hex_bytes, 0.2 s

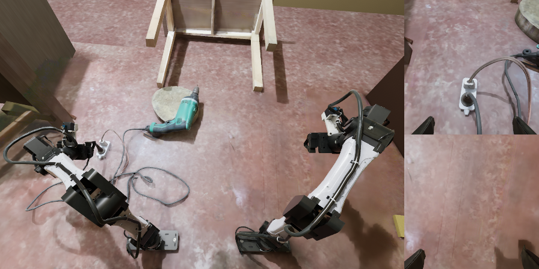R 416 630 373, 0 88 47, 100 -1 1, 92. L -484 749 445, 4 59 80, 100 -1 -4, 75. Camera 943, 0 84 55, 100 -1 0

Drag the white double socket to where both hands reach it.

8008008008008008000007986F18717E18C2829311
